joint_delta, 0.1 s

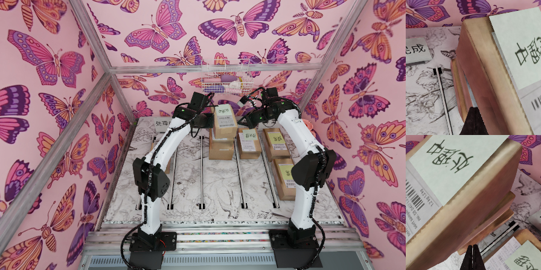R joints 12 119 124 -61 -35 -25, 477 -107 257, 31 66 -68, 77 -59 -22, 0. L joints -28 116 123 -55 5 -17, 469 49 268, 54 -39 -75, -29 -92 27, 0. Camera -98 80 887, 62 0 -78, -1 -100 -1

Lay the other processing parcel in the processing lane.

R508476476532497515500 L475540559450426411500
